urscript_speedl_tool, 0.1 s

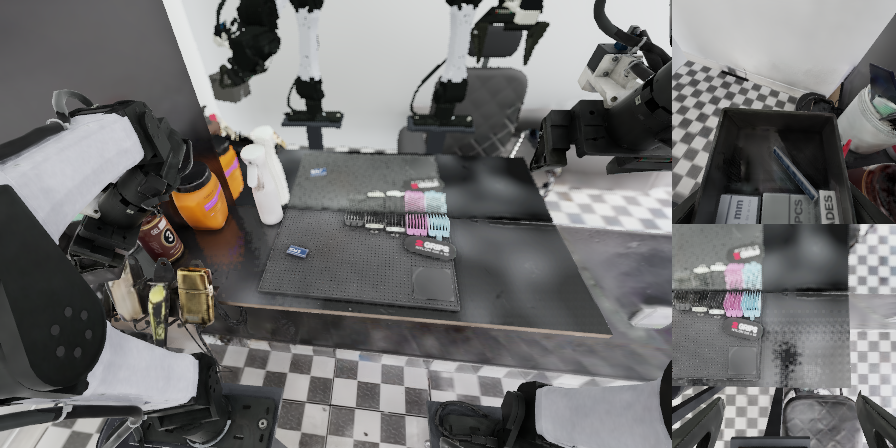R 304 252 328, 5 88 47, 99 0 -11, 92. L -397 345 296, -80 58 -14, -21 -5 98, 82. Camera 559, -3 73 68, 100 5 0

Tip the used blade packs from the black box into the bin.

speedl(in_tool([0.000, 0.000, 0.000, 0.00, 0.00, 0.00]), a=5) # right
rq_move(0) # right
speedl(in_tool([0.052, -0.038, 0.112, 0.38, 0.01, -0.24]), a=5) # left
rq_move(65) # left
